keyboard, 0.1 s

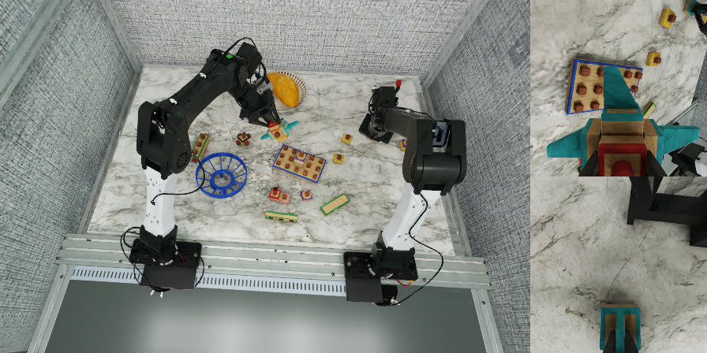R 383 830 603, 25 87 44, 87 1 -50, 5. L 25 692 541, 61 79 -11, 78 -62 -9, 31. Camera 865, 0 89 46, 100 0 0

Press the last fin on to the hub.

R> a8 r12 s4 q3 l1 x5 L> x31
